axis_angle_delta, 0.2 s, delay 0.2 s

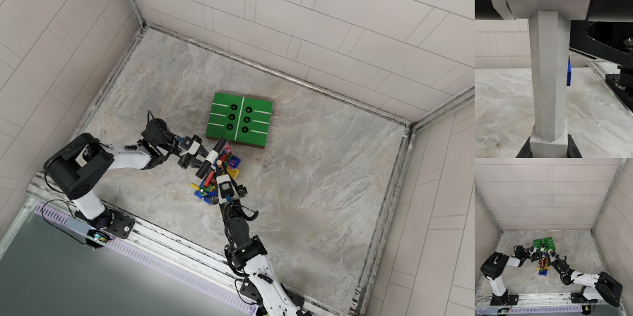R 271 -17 251, 79 62 2, -62 79 1, 13. L 286 18 176, -8 -100 0, -100 8 1, 22. Camera 128 -128 1012, 24 10 -97, 40 -92 0

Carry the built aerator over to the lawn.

right position: 0.0 0.0 -0.3; rotation: -0.79 0.61 -0.05 0.8; gripper: 0.0
left position: 0.0 0.0 0.0; gripper: 0.0
